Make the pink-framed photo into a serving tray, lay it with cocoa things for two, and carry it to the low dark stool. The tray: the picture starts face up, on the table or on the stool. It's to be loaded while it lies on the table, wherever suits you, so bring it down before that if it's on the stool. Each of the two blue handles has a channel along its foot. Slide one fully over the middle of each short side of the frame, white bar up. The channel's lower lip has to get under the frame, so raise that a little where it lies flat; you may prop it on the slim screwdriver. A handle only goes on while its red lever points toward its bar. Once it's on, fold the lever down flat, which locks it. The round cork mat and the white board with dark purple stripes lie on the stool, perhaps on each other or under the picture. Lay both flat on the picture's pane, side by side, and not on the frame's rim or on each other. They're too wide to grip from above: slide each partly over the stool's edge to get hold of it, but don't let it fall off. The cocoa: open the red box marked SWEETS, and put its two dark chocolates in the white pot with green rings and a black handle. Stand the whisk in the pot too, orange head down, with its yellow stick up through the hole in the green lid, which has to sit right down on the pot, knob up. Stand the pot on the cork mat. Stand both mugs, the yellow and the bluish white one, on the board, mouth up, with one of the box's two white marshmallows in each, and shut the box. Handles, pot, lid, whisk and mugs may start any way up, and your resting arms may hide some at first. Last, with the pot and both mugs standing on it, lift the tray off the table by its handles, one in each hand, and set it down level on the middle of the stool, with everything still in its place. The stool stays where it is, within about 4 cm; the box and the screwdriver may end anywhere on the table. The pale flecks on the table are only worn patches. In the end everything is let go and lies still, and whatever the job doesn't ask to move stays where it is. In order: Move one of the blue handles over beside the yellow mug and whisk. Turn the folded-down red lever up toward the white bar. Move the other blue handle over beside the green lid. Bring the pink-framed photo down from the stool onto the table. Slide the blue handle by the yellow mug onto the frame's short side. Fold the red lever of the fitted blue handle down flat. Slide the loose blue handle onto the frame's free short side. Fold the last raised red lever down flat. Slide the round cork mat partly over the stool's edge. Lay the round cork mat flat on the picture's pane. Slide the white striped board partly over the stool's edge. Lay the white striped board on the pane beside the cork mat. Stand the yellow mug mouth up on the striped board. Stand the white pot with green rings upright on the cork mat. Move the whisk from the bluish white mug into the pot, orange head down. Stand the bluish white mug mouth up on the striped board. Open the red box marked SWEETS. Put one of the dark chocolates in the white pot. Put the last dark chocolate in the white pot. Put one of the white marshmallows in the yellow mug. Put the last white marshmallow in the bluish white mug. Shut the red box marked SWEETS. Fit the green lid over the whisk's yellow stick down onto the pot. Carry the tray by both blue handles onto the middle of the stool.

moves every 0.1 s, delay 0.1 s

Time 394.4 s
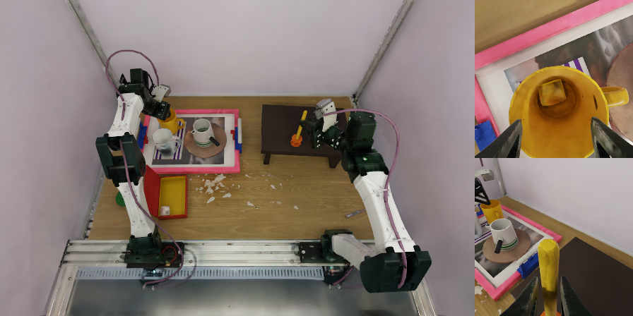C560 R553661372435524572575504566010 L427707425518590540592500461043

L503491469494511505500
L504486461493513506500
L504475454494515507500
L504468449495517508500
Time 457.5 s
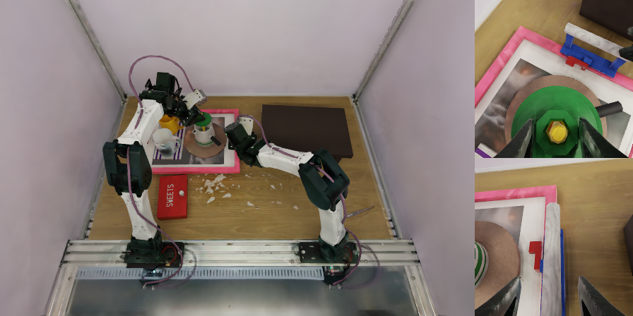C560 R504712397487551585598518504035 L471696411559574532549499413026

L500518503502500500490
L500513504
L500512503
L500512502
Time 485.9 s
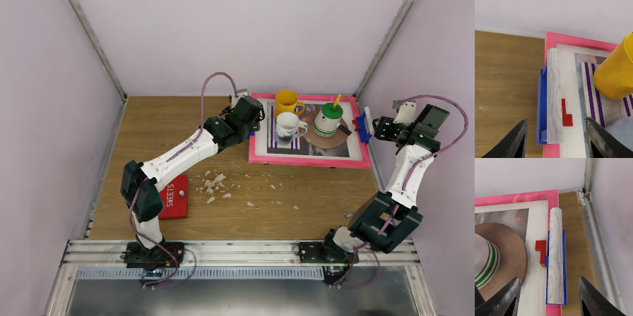C560 R621674381493551586598519496036 L510672396522557579596474492036

done
